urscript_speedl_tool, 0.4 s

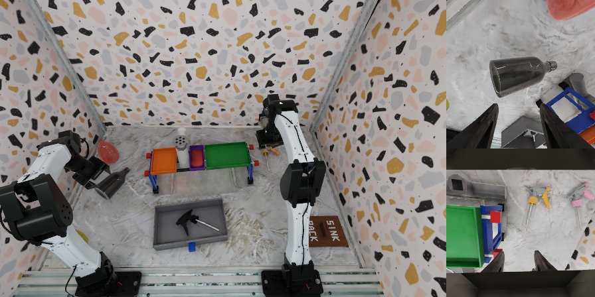R 192 693 594, -1 98 18, 97 -3 22, 49. L -468 751 468, 13 97 19, 54 -23 81, 61. Camera 873, 1 77 64, 100 -1 0

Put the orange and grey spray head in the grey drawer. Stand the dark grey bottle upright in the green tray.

speedl(in_tool([0.053, 0.048, 0.091, -0.03, 0.05, 0.29]), a=5) # right
rq_move(117) # right
speedl(in_tool([0.003, 0.021, 0.001, 0.03, -0.03, 0.37]), a=5) # left
rq_move(90) # left
